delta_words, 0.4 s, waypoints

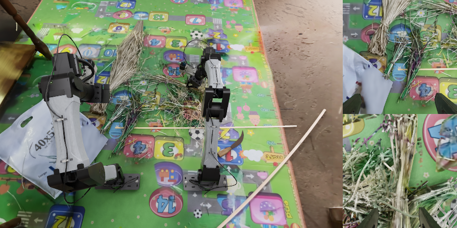R 105 845 648, -46 87 16, 35 2 94, 52. L -288 596 397, 0 88 47, 100 1 -1, 92. Camera 915, 0 88 47, 100 0 0

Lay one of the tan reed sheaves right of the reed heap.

R left 7 down 31 away 4 cw 1 close 1 L right 0
